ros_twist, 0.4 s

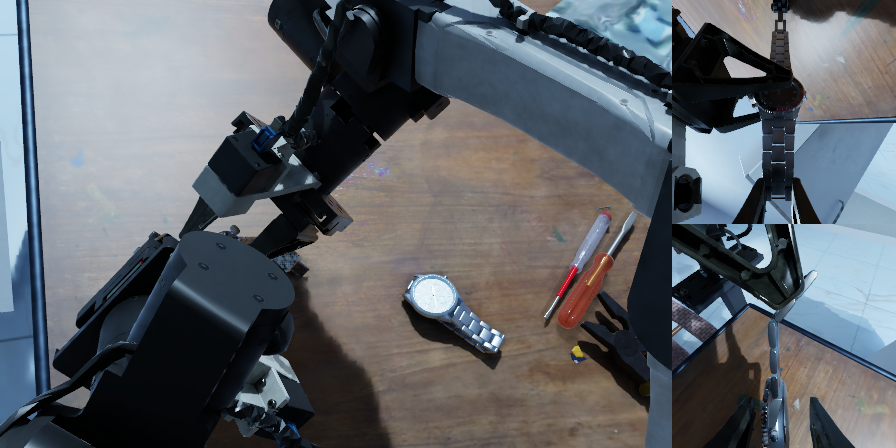R 277 84 105, -46 66 -60, 82 57 -2, 41. L 242 131 163, 79 -14 -59, -41 59 -69, 20. Camera 5 201 698, 42 -31 -85, -14 -95 28

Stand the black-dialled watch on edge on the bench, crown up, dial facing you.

right_twist: {linear: {x: 0.000, y: -0.001, z: -0.001}, angular: {x: -0.01, y: 0.00, z: -0.01}}
right_gripper: {position: 0.040}
left_twist: {linear: {x: 0.000, y: 0.000, z: 0.000}, angular: {x: 0.00, y: 0.00, z: 0.00}}
left_gripper: {position: 0.009}
